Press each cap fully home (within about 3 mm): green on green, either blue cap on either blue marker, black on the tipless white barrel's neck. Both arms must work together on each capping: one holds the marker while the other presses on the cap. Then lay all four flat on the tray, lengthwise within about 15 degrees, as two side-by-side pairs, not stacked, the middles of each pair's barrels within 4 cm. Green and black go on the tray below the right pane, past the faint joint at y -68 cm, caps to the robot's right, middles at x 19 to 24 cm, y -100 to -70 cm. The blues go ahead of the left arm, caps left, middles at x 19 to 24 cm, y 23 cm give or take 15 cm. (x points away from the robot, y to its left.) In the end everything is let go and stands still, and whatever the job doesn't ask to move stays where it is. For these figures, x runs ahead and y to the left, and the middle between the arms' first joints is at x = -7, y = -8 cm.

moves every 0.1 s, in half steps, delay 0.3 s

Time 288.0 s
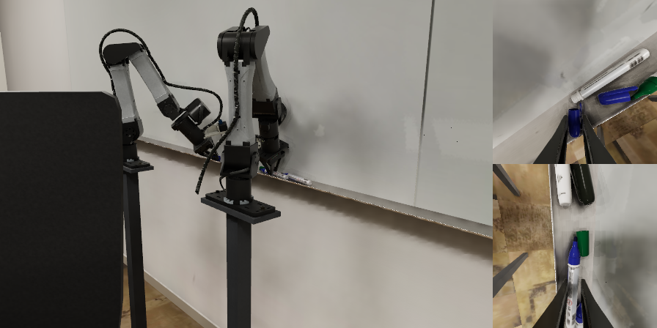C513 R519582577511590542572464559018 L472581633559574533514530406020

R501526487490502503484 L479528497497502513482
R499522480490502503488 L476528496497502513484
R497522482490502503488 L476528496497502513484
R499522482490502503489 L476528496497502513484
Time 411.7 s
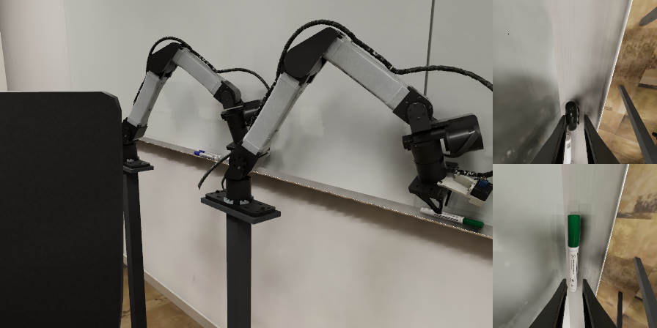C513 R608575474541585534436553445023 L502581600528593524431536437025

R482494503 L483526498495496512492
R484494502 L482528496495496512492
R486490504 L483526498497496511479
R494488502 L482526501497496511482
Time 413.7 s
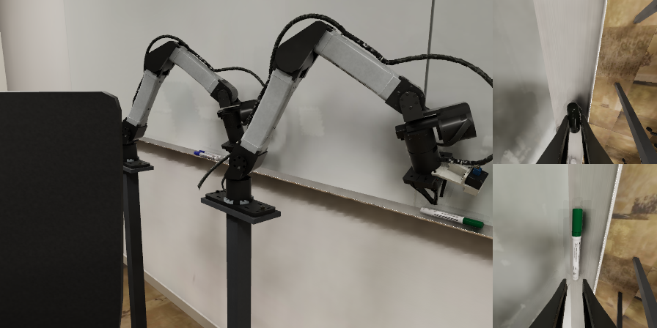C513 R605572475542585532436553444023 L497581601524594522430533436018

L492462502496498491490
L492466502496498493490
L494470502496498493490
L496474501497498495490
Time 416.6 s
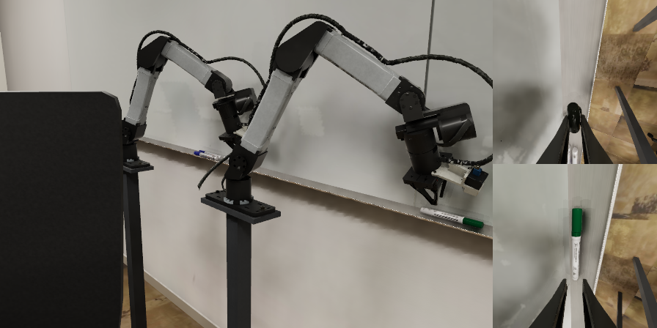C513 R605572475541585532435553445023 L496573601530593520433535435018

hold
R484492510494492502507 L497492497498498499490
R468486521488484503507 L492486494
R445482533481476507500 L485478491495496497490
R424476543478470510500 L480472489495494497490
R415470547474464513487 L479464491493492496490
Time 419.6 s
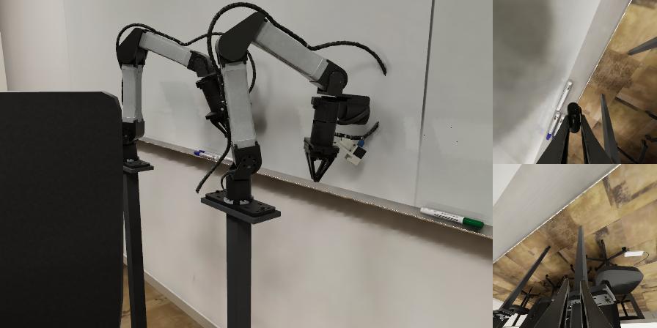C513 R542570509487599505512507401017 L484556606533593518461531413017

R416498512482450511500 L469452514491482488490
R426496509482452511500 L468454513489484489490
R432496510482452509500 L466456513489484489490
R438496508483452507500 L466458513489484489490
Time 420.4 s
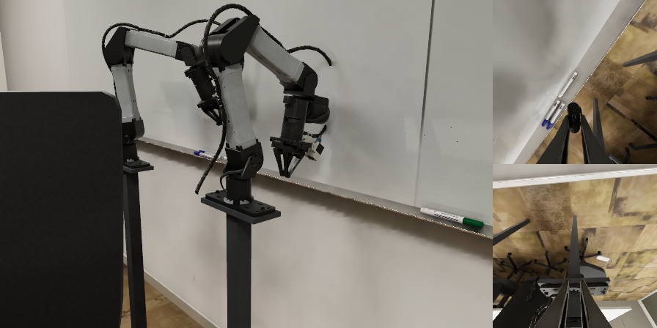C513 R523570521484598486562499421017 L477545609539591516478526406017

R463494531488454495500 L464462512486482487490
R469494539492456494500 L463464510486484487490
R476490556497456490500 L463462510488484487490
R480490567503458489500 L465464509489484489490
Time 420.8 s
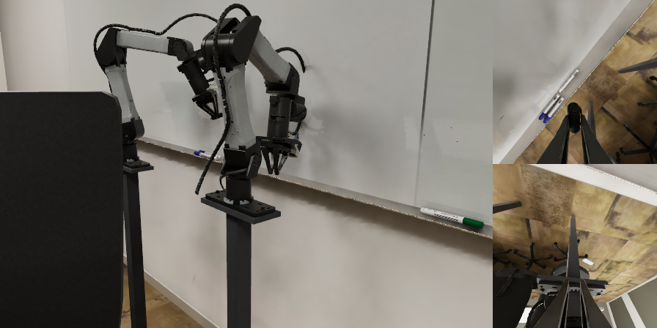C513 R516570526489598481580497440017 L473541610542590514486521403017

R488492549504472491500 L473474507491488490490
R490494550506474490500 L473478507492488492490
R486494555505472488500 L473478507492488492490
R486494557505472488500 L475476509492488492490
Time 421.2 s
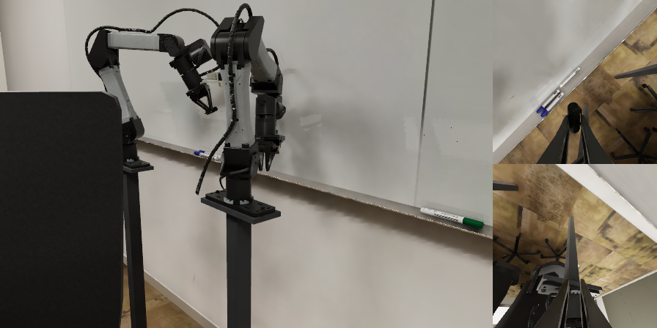C513 R511570536497597478593495464017 L468536612546588512495516401017

R482494565508470490500 L473474509491488490490
R484494566510470489500 L473476509491488488490
R483492569511470489500 L473476507491488490490
R478494574513468488500 L473476507491488490490
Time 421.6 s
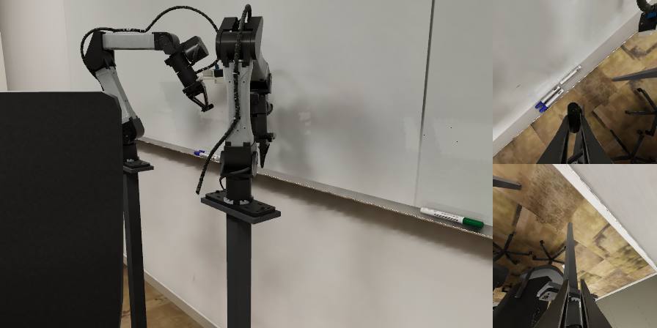C513 R507571546503598482598493479017 L465534613547587512501512401017

R479494576513470488500 L473478507491488490490
R480494580513470488500 L473478509491488490490
R478494582515470486500 L472478510493488489490
R478492582517470485500 L472480510493486489490
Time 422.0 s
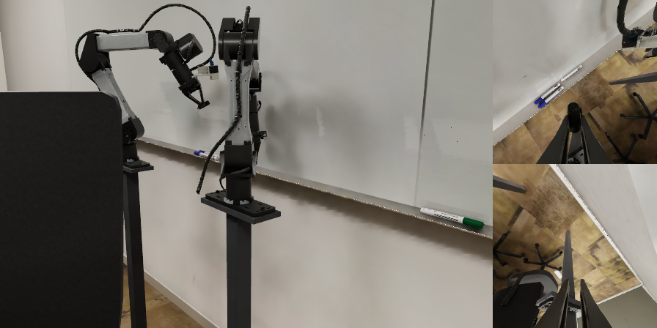C513 R503571558508599489599491494017 L461532614549586511508508401017

R476492583517468485500 L472482510494486491490
R488492557511478487500 L479486508494490493490
R489490561513478486500 L480486509496490493490
R489490567514478484500 L480486511496488491490
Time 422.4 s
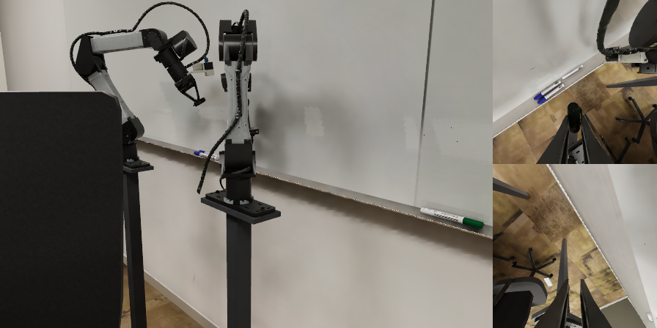C513 R497571573514599499599487510017 L457529615552585510514503401017

R482488581516472483500 L476482511496488491490
R478490591518470481500 L473482513493486489490
R480488590519470478500 L473482513496486491490
R483486585519472478500 L474484513496486491490
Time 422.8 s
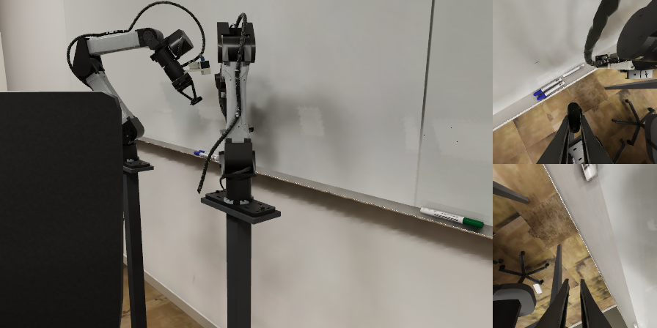C513 R494571583517598507596481521017 L454528616553584511519500402017

R485486585519470476500 L474486511496486493490
R486486588519470476500 L473486513496486493490
R491488575515474479500 L477488514498486492490
R493490568513476478500 L477488516498486492490
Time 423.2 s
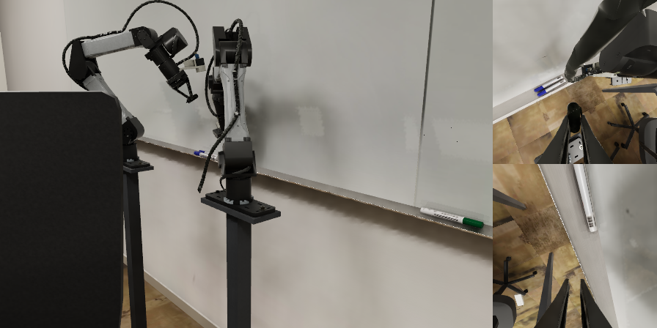C513 R489571597522596518590473533017 L451526617555583511525496403017

R495492561513478478500 L479490516498488492490
R495492559511480479500 L479488516500488492490
R496492540508486483500 L487492512500492494490
R499492535507488486500 L489492511503492495490
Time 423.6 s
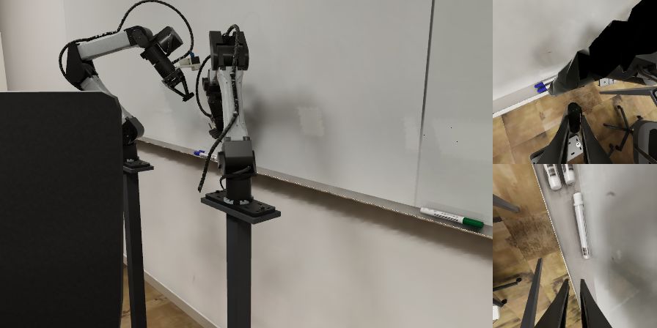C513 R487571608526592528583464543017 L448525618557582511530492405017

R502494531507490486500 L489492511503492495490
R502496531507490486500 L489490513502492493490
R501498527505492488500 L489488511502492493490
R500496523505494488500 L490488511502494493490
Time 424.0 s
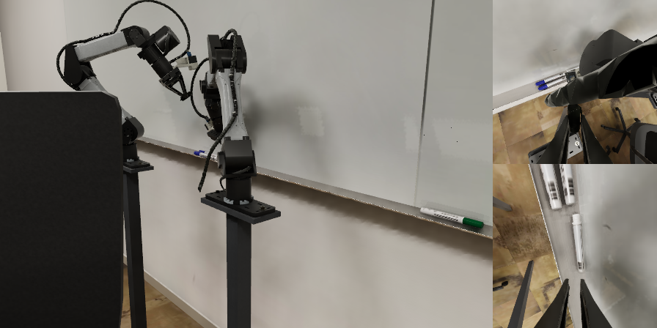C513 R486572614529590532577458548017 L446524619557581512533490406017

R502496522504494491500 L490490511502494493490
R502498522504494491500 L490490511504494493490
R503502520503496489500 L491488513504494493490
R504500515504498491500 L493490512505494495490
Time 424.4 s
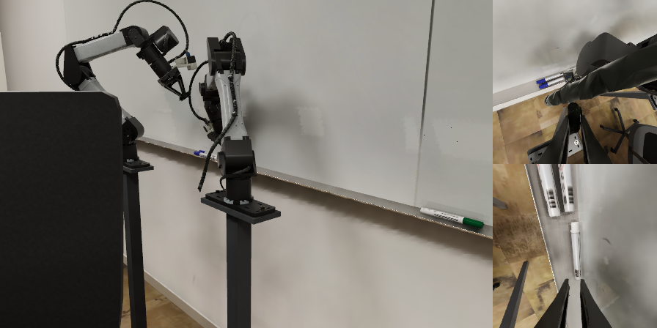C513 R486573617531589534574455551017 L445524619557581512535490407017

R505496511504498491500 L494492510505496495490
R503492510504498493500 L496490509505496495490
R502490508505500495500 L496490509505496495490
R502490508 L496490509505498495490
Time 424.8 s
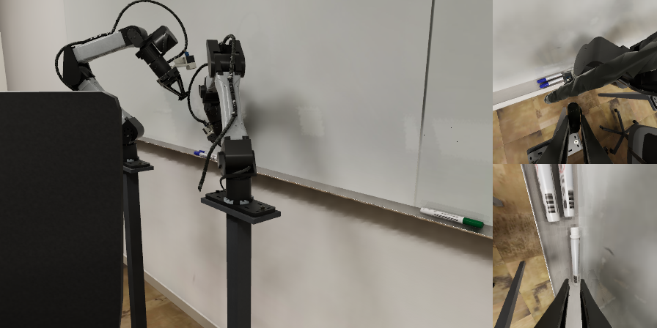C513 R486575619532588534571454553017 L444524619557581513536489407017

R502490506 L498490507503498495490
R502492506 L499492504
R501494504 L501496502
R501496502
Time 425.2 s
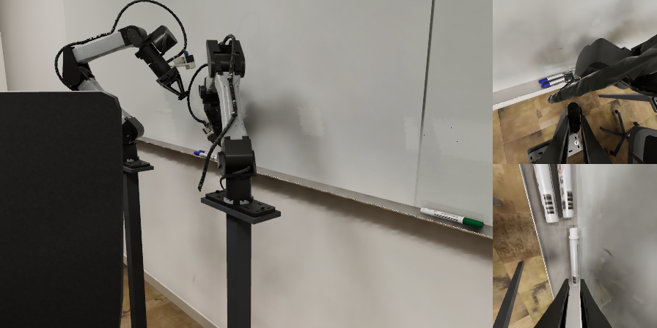C513 R486575619533588535570453553017 L444524620557581514538490408017

hold
hold
hold
R497506511
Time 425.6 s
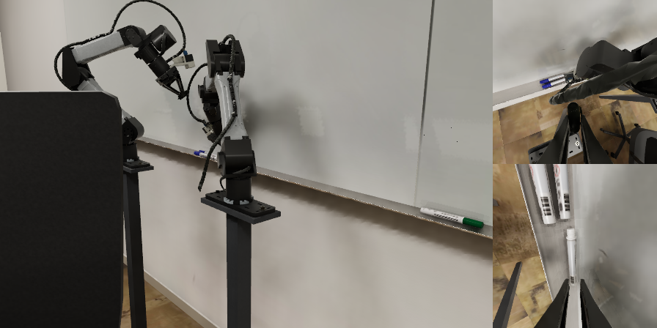C513 R486574620534587536570451552017 L444523621558580515538490408017

R495514522
R492524533496500499500
R490534534491500498500
R497536521491500498500
R507534504491500498500
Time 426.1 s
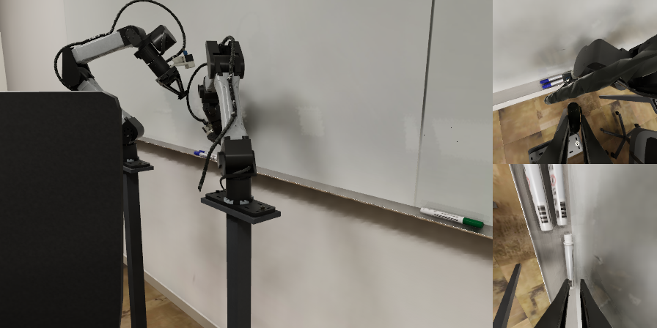C513 R485574623534586537570450551017 L444523621558580516538490408017

R519536487491502498500
R517542479489500499500
R515546477489500499500
R516550473489500497500
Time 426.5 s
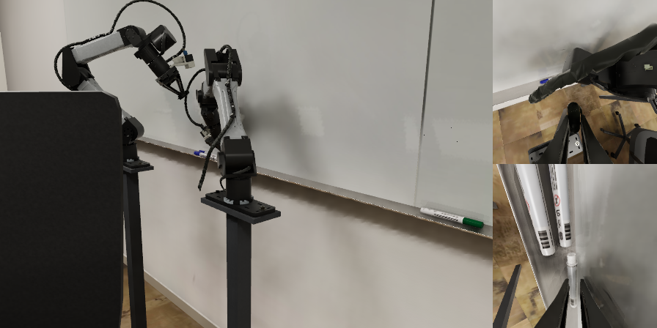C513 R483579627534587536569451553017 L444523621558580516538490408017

R513540478491502498491
R510536477492502500491
R505530474488502501495
R503528472488500503500
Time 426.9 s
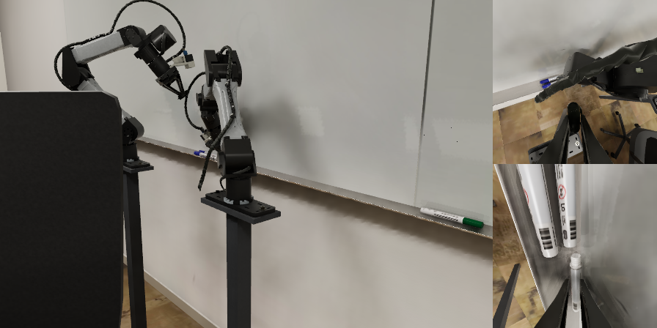C513 R484581627535586536568450554015 L444523621558580516538490408017

R495514481488500509500
R488500487488500516490
R485504481484502519490
R484510479481502522504
R488520470477502523500
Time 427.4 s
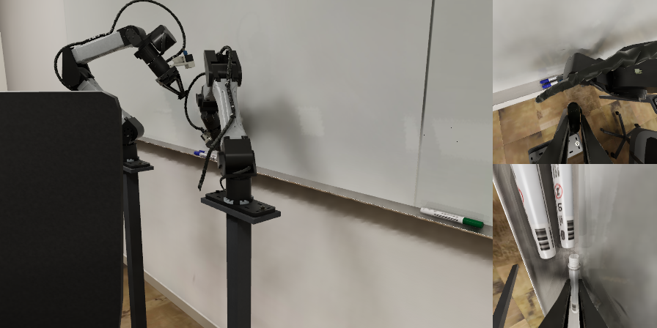C513 R484581627536586536568449553013 L444523621558580516538490408017

R489526466475502523500
R496524468477504516514
R499520473483504513511
R500522477487504507507
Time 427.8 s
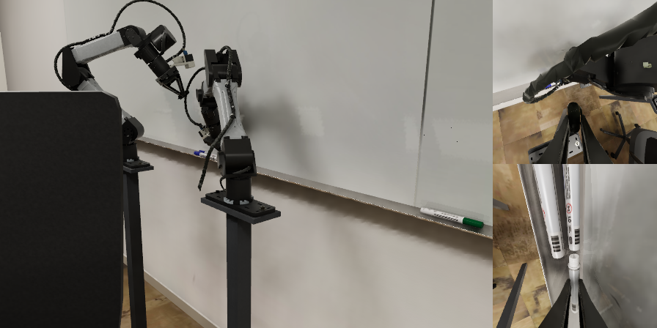C513 R480580627527591532571458557013 L444523621558580515538490408017

R502524477487504506500
R505526478489504505500
R505528480489504505500
R505526480489504505492
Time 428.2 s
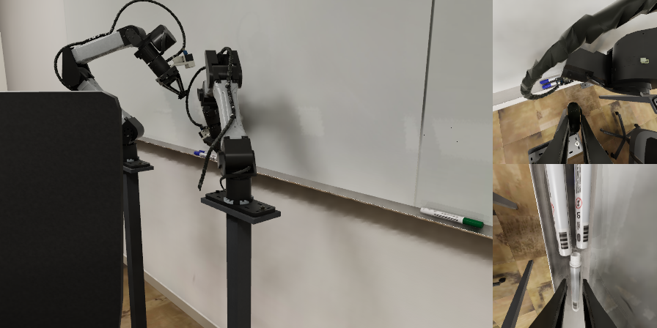C513 R480581625524593528573463558024 L444523621558580515538490408017

R505526480488504503492
R505526480488504503481
R506522482491504504484
R506520482491502504488
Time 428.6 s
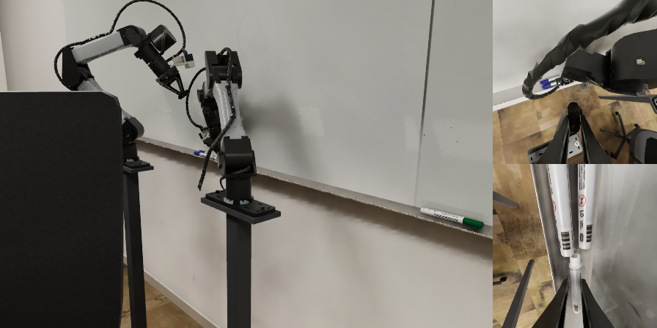C513 R480582625524593527573464558018 L444523621558580515538490408017

R506520482491502504489
R506520482491502504489
R504514482491502504490
R504510484493502504490
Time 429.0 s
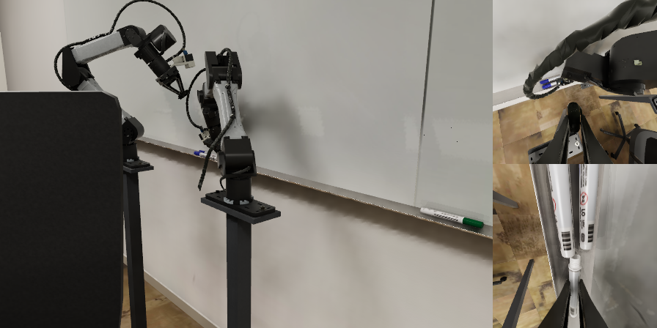C513 R480582625524593527573464558013 L444523621558580515538490408017

R504494484495502503490
R504478484499502504490
R506472476
R507464465
R508446467503502503490
R506426476507500504490
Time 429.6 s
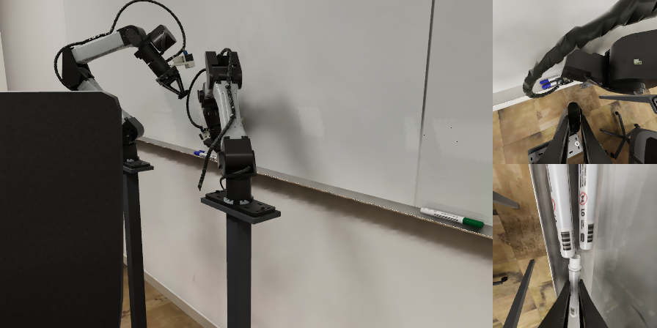C513 R480582625524593526574465558013 L444523621558580515538490408017

R503430489512502505490
R503442495509502504490
R503462495507502502490
R503476495
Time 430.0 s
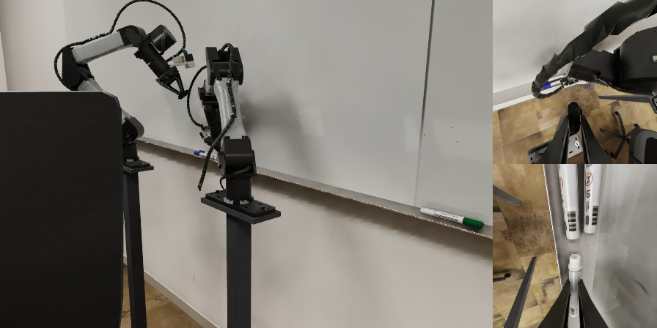C513 R480579620523594525574466558013 L444523620558580515538490408017

R503476495
R503476495
R503476495
R502476499
R502486499
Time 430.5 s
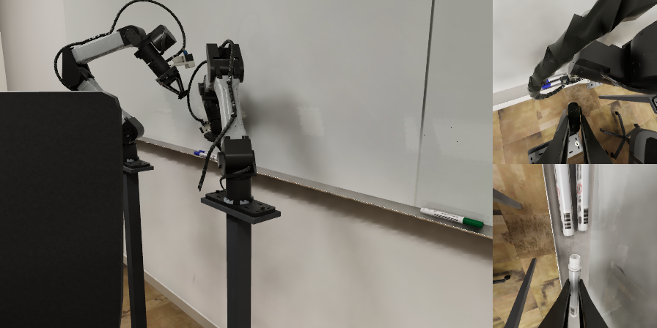C513 R480576620522594527574466557013 L444523620558580515538490408017

hold
R499504498
R499506498
R500504500
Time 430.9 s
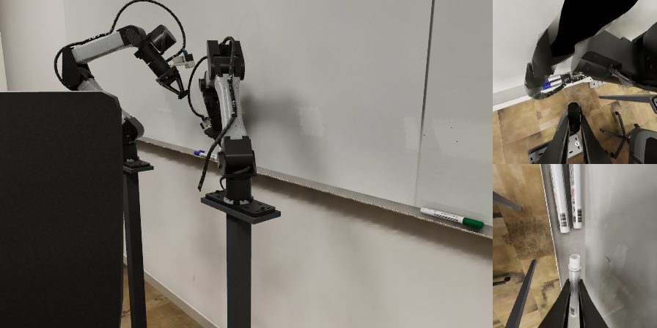C513 R481572620522593529575465556013 L444523620558580515538490408017

R500504500
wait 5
R508488475498502507490 L517502495499496498490
R516474452497504513490 L537506490498492499490
R518468452497504513490 L537506492498492499490
R518450452502506516490 L548510494498488499490
R515448446505506517490 L552510493499484496490
R514460434501506518490 L553508490498484494490
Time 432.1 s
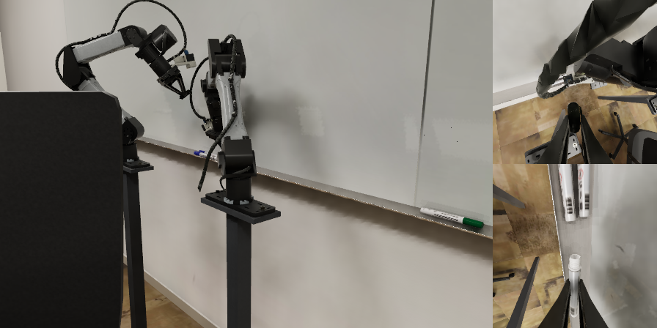C513 R483573614520595525577469556013 L446523619559580514538488408017

R517462429501506520490 L557512487498482494490
R517464429502508524490 L559512489498480492490
R517466423500508525490 L560512486497478490490
R508474450503504518490 L544508493500482492490
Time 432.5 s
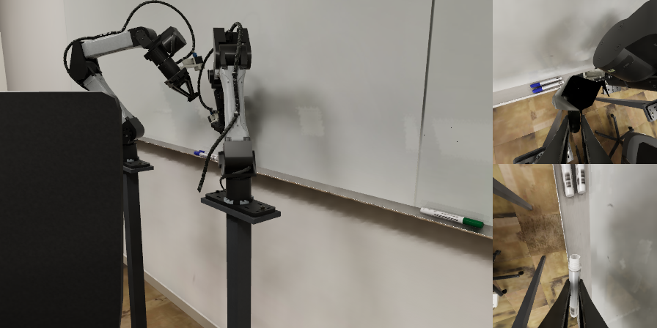C513 R487566605513596525581475553013 L454525616558580515542486410017

R507478448503504520490 L545508490499482490490
R509484440502506522490 L548508485499480488490
R515484424501508527490 L558514478499478488490
R511480449503506520490 L546516486500482492490
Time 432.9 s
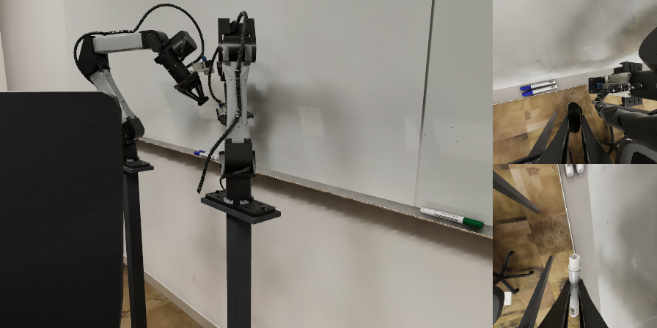C513 R491561594505597525586483548013 L462528613558580517547484413017

R505482447506506521490 L549514483499480488490
R502490437504506524490 L552510478496478485490
R504494422505506528490 L558516468496478485490
R507488424508510529490 L564522460495476483490
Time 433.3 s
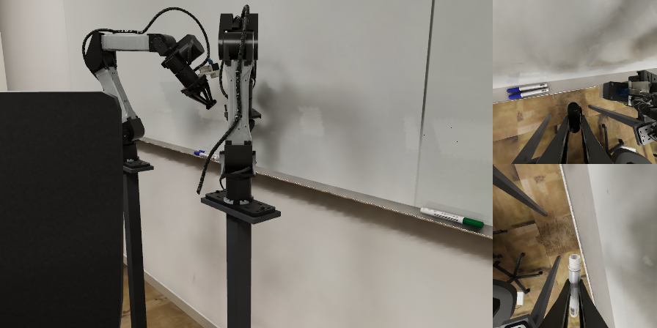C513 R495558583497597526590491542013 L470531608560578519552480417017

R501488425510508530490 L567518455494474479490
R493494436508506529490 L560512461494476477490
R488498439508506529490 L560510459491474475490
R485498442510506530490 L559510458488472472490
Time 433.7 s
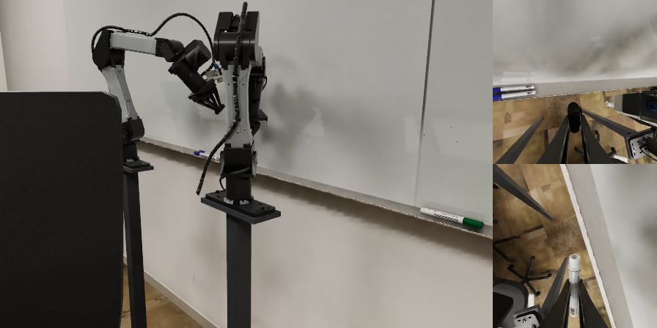C513 R498557571488595529594501535013 L478535601562576520557475422017

R485500450510504528490 L552510461491476475490
R484496455512506528490 L550514456489476474490
R481494459512508530490 L549512452488474472490
R482496470511504524490 L541506460491478475490
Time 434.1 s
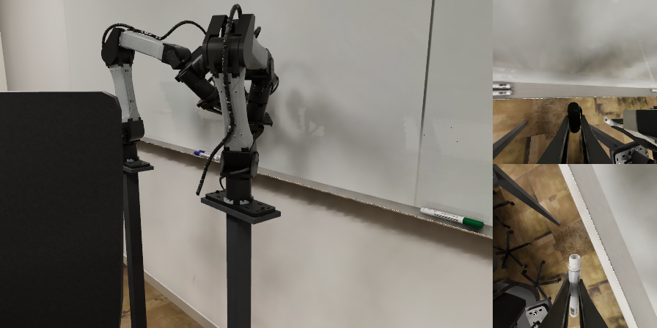C513 R499557560479591535596512527013 L487538592567571522560465428017

R482490478511504524490 L539504459489478476490
R484486488511504524490 L536500466489480476490
R487488489510504522490 L533498469490482478490
R491484496509502520490 L528500472491484482490
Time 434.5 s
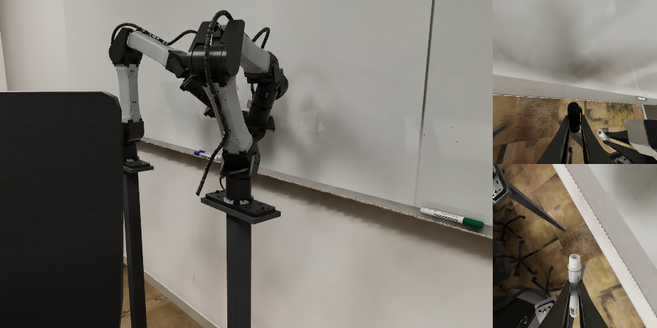C513 R499556554473587542596521519013 L494541583573565522561453436017

R490482503508500516490 L521498478493484483490
R493480506508500514490 L520496480494486485490
R494480508507498513490 L514498484497488488490
R497478511509498510490 L511502489499490490490
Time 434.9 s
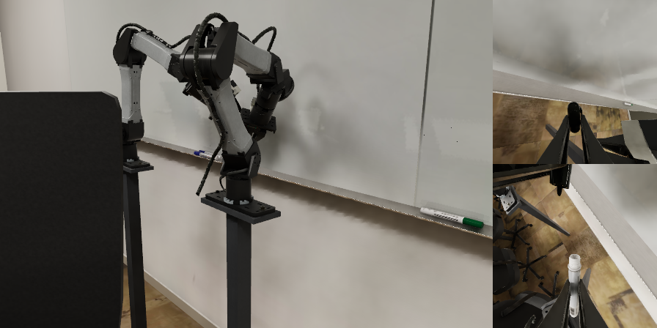C513 R499555552469583546595528515013 L498540577577560522560444443017

R497476513508498508490 L511502493500490492490
R500472516508498508490 L509504494502492493490
R503472518508498508490 L508502492502492493490
R505472517508498508490 L508502492502492493490
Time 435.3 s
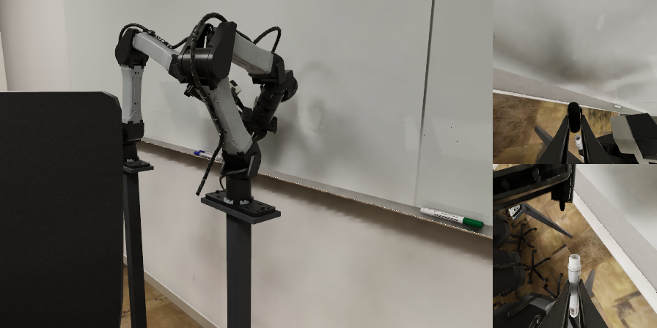C513 R499553552465580548594533512013 L501538573581555521557436449017

R500478515508498506490 L505506497503494497490
R497482511507496504490 L502508501504494499490
R494484510507494502490 L500510506506494500490
R496486509507496502490 L500512506506494500490
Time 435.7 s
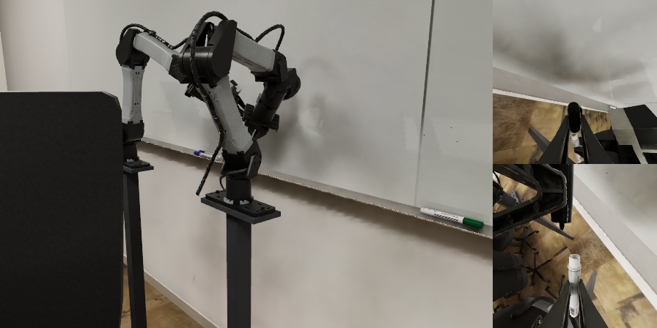C513 R500552553464579550593535511013 L503537571582553521556433451017

R496486509507496502490 L500512506507494502490
R496486509507496502490 L500512506507496502490
R498486509504496501490 L499512504507496502490
R498490507 L495510505507498502490
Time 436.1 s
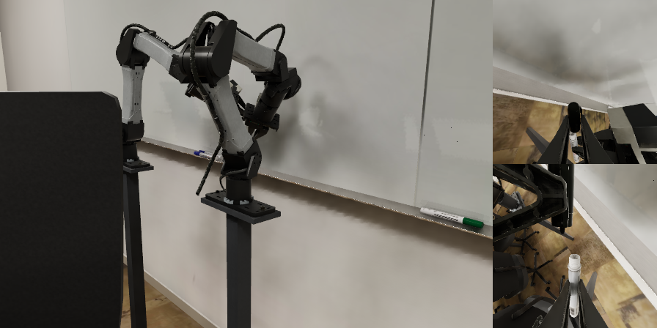C513 R500551553464578550593535511013 L503537570583552521555431453017

R499496502 L495508503
L497506503
L497506503
L499506502
